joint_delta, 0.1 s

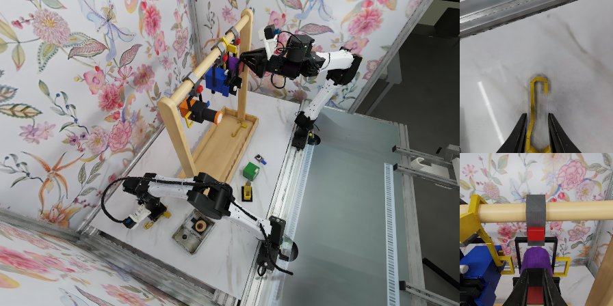R joints 51 67 78 -8 52 -1, 306 -139 492, 100 -2 4, -2 -100 -3, 17. L joints 6 140 117 -58 -18 -66, 497 407 32, 12 33 -94, 96 -30 2, 28. Camera 92 508 883, 22 -52 -83, -92 -38 -1

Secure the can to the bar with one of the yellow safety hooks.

R501497497486501492492 L506517500502500501499
